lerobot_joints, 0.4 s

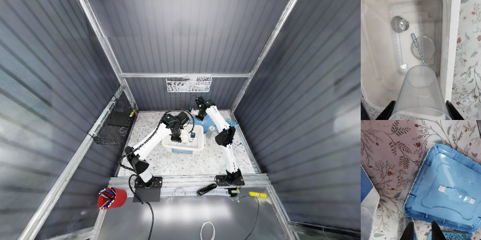R joints 23 137 149 -85 4 -39, 475 -111 189, 28 6 -96, 85 -47 22, 20. L joints -45 96 108 -88 -1 56, 239 73 266, 18 -15 -97, -96 18 -21, 53. Camera -121 68 902, 63 -1 -77, -2 -100 0
{"right_j1.pos": 23.5, "right_j2.pos": 136.8, "right_j3.pos": 149.2, "right_j4.pos": -85.3, "right_j5.pos": 3.6, "right_j6.pos": -39.2, "right_grip.pos": 21, "left_j1.pos": -45.1, "left_j2.pos": 96.4, "left_j3.pos": 107.6, "left_j4.pos": -88.2, "left_j5.pos": -1.3, "left_j6.pos": 56.2, "left_grip.pos": 57}

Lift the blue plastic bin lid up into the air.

{"right_j1.pos": 20.9, "right_j2.pos": 142.2, "right_j3.pos": 147.2, "right_j4.pos": -77.1, "right_j5.pos": -0.9, "right_j6.pos": -26.8, "right_grip.pos": 21, "left_j1.pos": -41.6, "left_j2.pos": 98.3, "left_j3.pos": 106.3, "left_j4.pos": -84.8, "left_j5.pos": 0.3, "left_j6.pos": 59.3, "left_grip.pos": 52}
